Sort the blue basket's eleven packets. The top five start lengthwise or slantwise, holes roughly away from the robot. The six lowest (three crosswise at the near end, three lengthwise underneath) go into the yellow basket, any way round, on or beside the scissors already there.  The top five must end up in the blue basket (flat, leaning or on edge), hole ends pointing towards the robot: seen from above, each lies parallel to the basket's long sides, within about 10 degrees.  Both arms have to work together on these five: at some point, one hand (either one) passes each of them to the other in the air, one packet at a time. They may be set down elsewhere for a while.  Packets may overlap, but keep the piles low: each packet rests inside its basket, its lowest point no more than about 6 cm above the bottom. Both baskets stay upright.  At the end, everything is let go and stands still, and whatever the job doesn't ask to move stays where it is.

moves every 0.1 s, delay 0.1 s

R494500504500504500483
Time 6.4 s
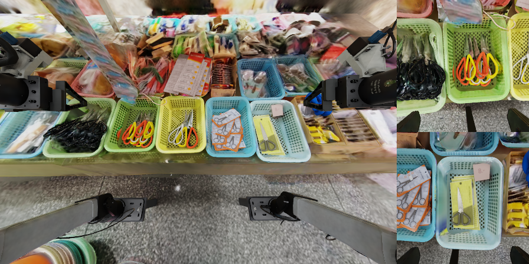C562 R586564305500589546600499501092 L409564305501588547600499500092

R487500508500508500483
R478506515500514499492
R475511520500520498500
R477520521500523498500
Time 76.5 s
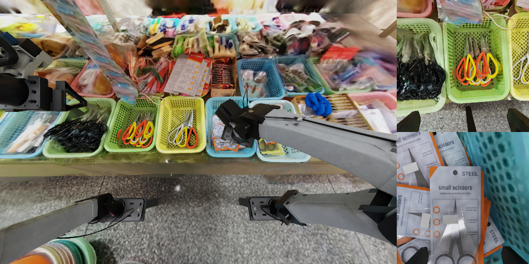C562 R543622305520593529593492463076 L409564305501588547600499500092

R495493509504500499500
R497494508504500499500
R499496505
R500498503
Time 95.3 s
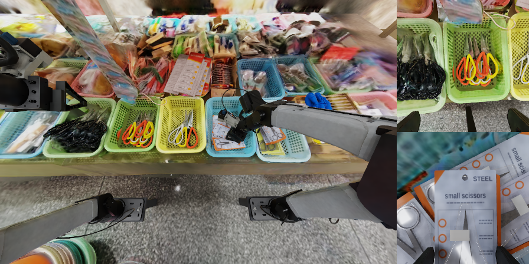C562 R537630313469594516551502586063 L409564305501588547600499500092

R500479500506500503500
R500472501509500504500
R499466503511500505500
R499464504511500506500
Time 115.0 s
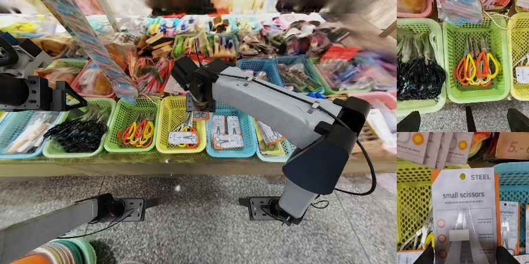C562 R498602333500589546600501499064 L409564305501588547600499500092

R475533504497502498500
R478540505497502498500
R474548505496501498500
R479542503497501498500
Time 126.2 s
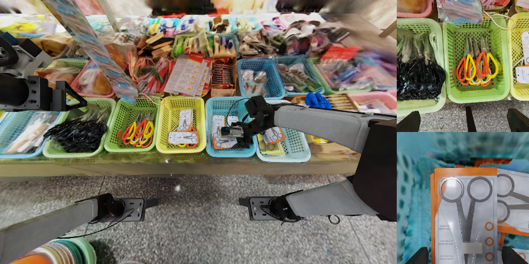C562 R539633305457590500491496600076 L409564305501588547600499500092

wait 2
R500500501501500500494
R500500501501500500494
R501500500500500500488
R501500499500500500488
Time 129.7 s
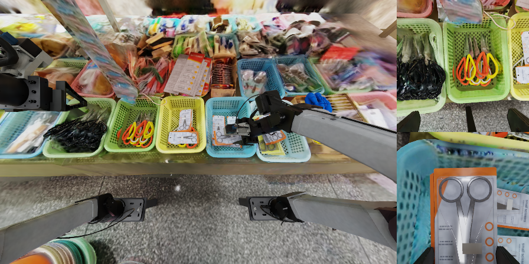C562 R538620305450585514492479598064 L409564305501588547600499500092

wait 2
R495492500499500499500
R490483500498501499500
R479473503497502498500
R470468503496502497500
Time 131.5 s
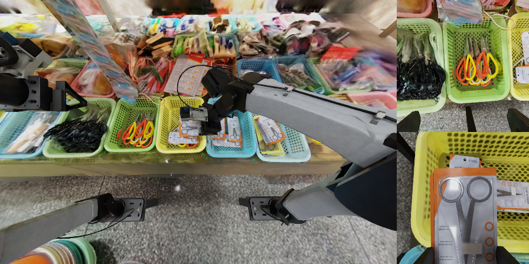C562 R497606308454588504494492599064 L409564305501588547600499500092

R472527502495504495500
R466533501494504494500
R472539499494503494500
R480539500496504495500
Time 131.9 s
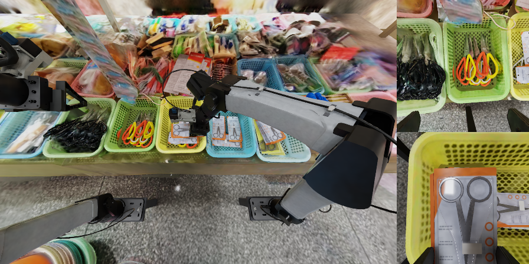C562 R489613308457590500495498600064 L409564305501588547600499500092

R486536501497503496500
R490530500498503496500
R492528498498502496500
R493526498498501497500
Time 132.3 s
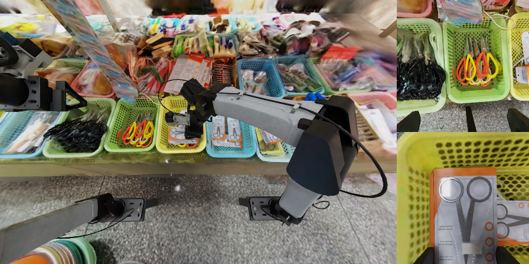C562 R485619309457590499497500600064 L409564305501588547600499500092

R494526497498501496500
R495527496498501496500
R495524495498501496500
R496524495498501497500
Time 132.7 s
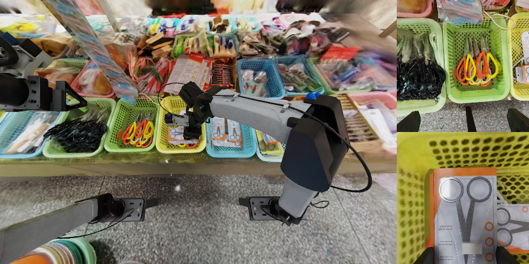C562 R484622310457590499498501600064 L409564305501588547600499500092

R497525495498501496500
R499524494498500496500
R500525492498500496500
R500524493498500496500
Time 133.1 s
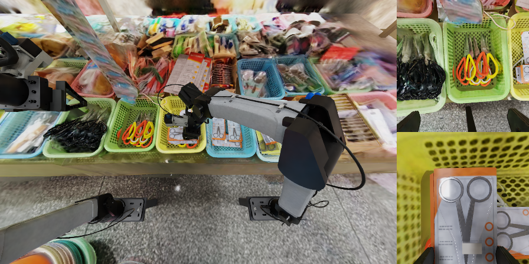C562 R483623311456590500498500600064 L409564305501588547600499500092

R502525491497500495500
R503525490497500495500
R502524490497500495500
R503524490497500495500
R503524490497500495500
R502524490497500495500
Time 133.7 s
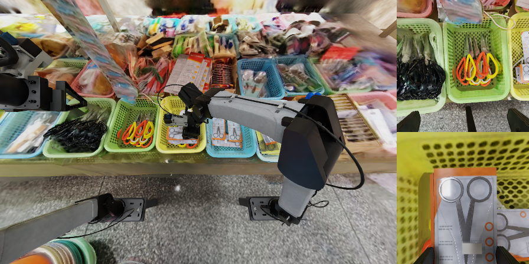C562 R483624311456590500498500600064 L409564305501588547600499500092

R502520491497500495500
R502512495498501497500
R501504499
hold
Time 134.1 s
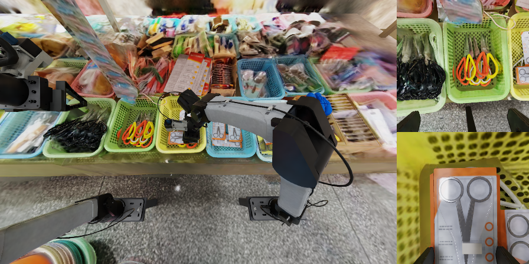C562 R483629308460592497498503600064 L409564305501588547600499500092

hold
hold
R500499501501500500514
R500500501501500500510
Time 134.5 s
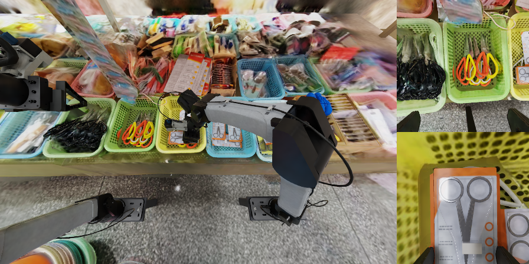C562 R483629309460592497499502600068 L409564305501588547600499500092

R501500500
hold
hold
R500498500
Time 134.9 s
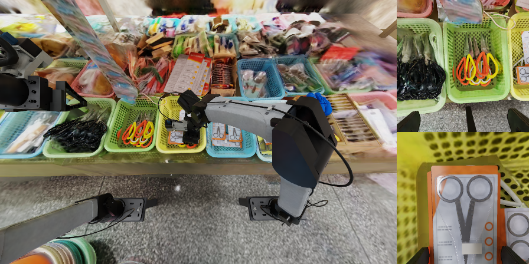C562 R484630309460592498499502600074 L409564305501588547600499500092

R500498500
R500493500
R499488500502499502500
R499479501503499504500
R499470500504499505500
R505464501504505505500
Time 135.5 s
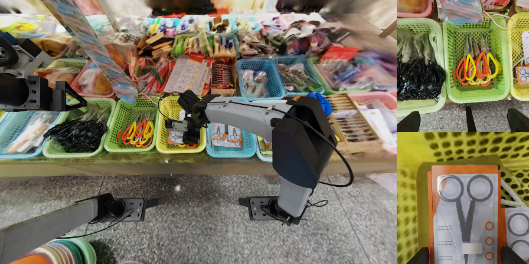C562 R484629309460592498499502600074 L409564305501588547600499500092

R510461501503510505500
R518460502502518503500
R523461504502523502500
R526460505501526502500
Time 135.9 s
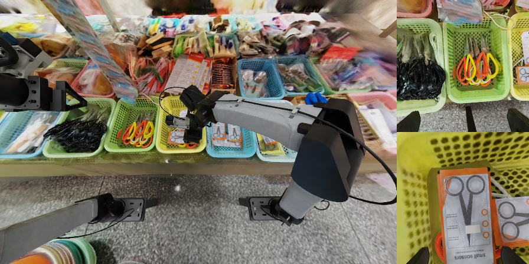C562 R487619307458591505510500599074 L409564305501588547600499500092

R529461506501527502500
R532464507500529501500
R535468507500529501500
R539476507500530501500
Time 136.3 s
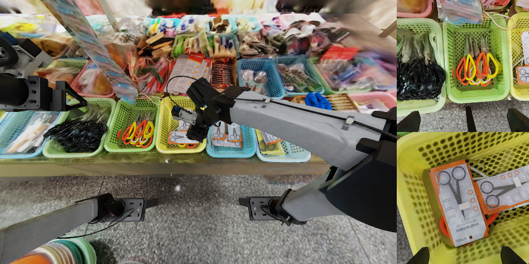C562 R494609308459590516535499594074 L409564305501588547600499500092

R542482506500530501500
R545487506500530501500
R546489507501529501500
R546490508502529501500
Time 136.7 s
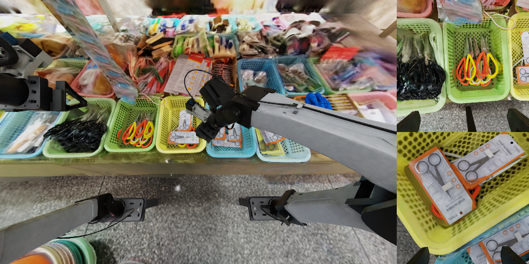C562 R507607307465591524559501581074 L409564305501588547600499500092

R545490508503529502500
R544490508503529502500
R545490507503529502500
R544493508503529501500
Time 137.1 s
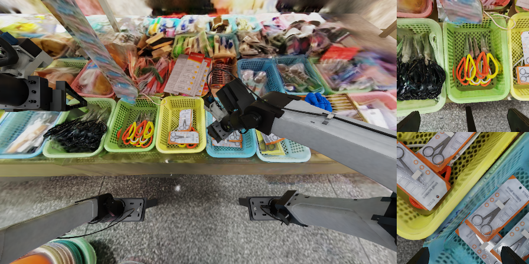C562 R520607308473590533579501562074 L409564305501588547600499500092

R543497507503529501500
R540507507503529501500
R537514506503529501500
R534521505502528501500
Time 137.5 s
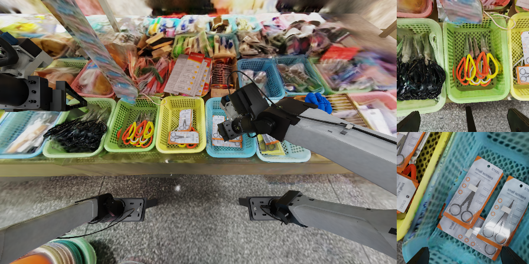C562 R531611309482590540592501539074 L409564305501588547600499500092

R530522504502526501500
R525516504502522501500
R521512505503519500500
R519510506503517500500
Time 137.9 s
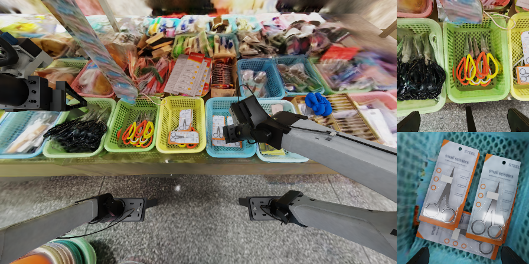C562 R538619309490590543598502519074 L409564305501588547600499500092

R518510505502515500500
R517509504501513499500
R514507504501510499500
R513507504501509499500
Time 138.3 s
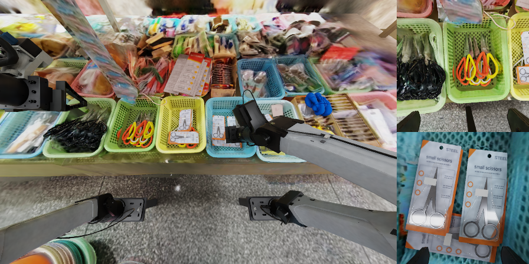C562 R540622310494589545600503508074 L409564305501588547600499500092

R513507504501508499500
R513508504501508498500
R512508504501508498500
R512507503500508498500
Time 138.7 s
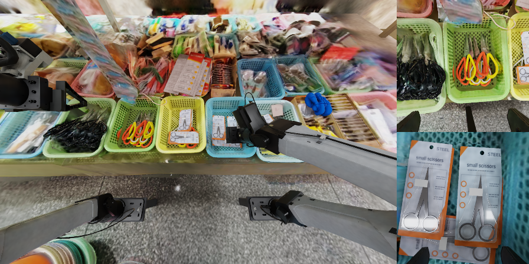C562 R542624310496589546600503503074 L409564305501588547600499500092

R511504503500507498500
R509502504501505499500
R509501504501504499500
R508501503501504498500
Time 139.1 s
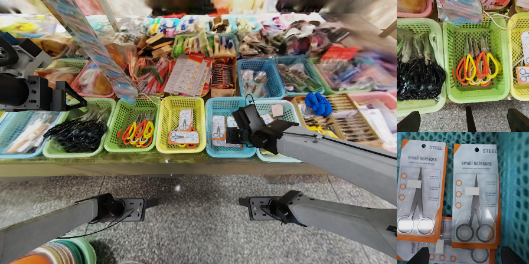C562 R543625310497589545600503500074 L409564305501588547600499500092

R507500503501503498500
R507500503501503498500
R506500503
R504500502
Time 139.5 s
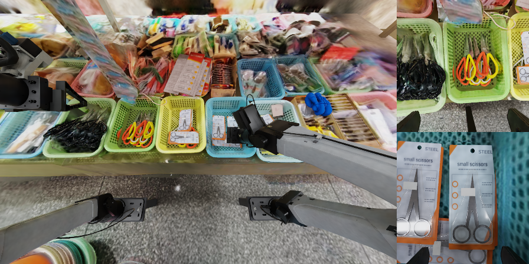C562 R544625310499589546600502498074 L409564305501588547600499500092

R502500501
hold
hold
hold
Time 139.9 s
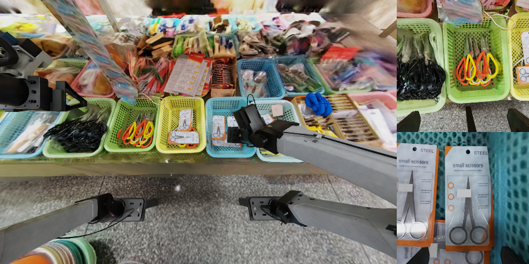C562 R545625311500589546600501497074 L409564305501588547600499500092

R503506502500500501500
R505512504499500502500
R506516501
R502516498497497502500
R497513497498496502500
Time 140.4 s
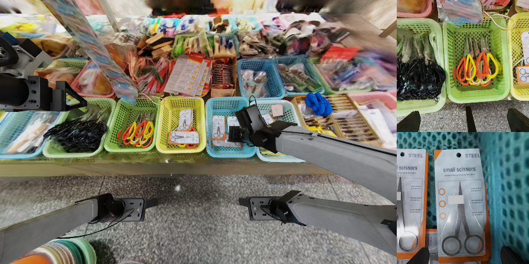C562 R547629313501588547600502494074 L409564305501588547600499500092

R497512496498496501500
R497512495498497501500
R497509495498497501500
R496509495498497500500
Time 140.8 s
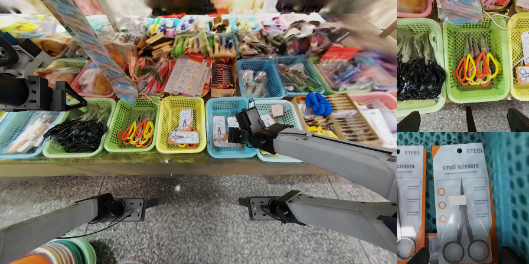C562 R547632313500588547600503495073 L409564305501588547600499500092

R495510495498497500500
R495509495498497500500
R496506495498497500500
R497504495
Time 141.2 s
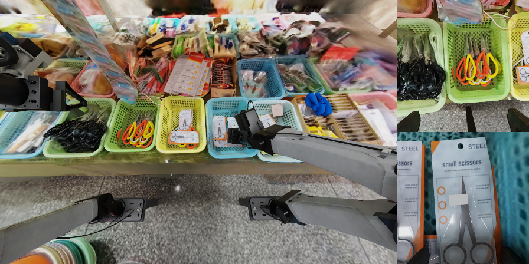C562 R547633313499588547600503495073 L409564305501588547600499500092

R497504495
R497504495
R497504495
R498503495
R498503496
R498502497
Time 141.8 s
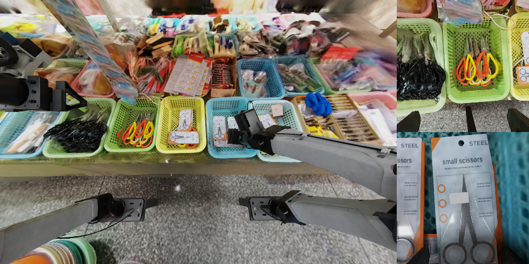C562 R547634312499588547600503496073 L409564305501588547600499500092

R499502497
R499501498
R499501498
hold
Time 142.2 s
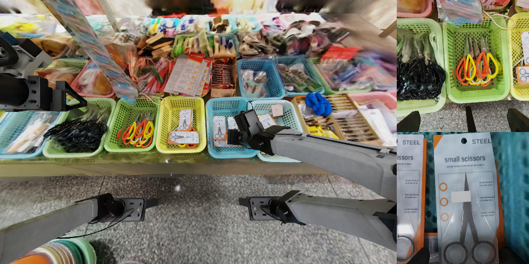C562 R546634312499589546600503497073 L409564305501588547600499500092

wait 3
R500500500500501500494
R500500500500501500494
R499499501500500500488
R499498502501501501488
R499498502501501501488
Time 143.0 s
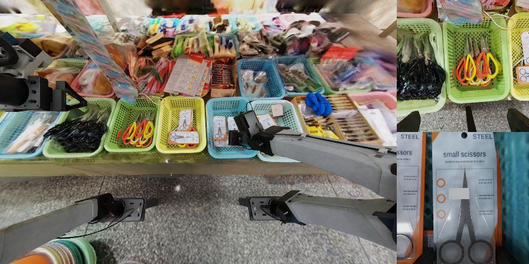C562 R546635311499589545600503497064 L409564305501588547600499500092

R500498502501501501494
R500498502501500501494
R498491502503500501494
R497485502505500502504
